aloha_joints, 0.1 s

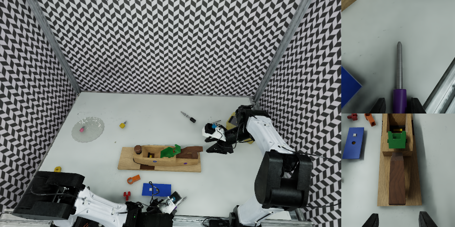R joints -4 92 71 -72 -46 -94, 280 -202 158, 1 71 -70, 100 -2 0, 45. L joints -93 98 36 8 -30 -32, 67 -55 14, 46 -54 -71, -77 -64 -2, 30. Camera -110 -51 817, 65 2 -76, 4 -100 1
[-1.617, 1.711, 0.628, 0.145, -0.517, -0.557, 0.32, -0.075, 1.604, 1.243, -1.248, -0.799, -1.645, 0.48]

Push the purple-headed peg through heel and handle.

[-1.619, 1.712, 0.640, 0.141, -0.507, -0.565, 0.31, -0.075, 1.604, 1.243, -1.248, -0.799, -1.645, 0.49]
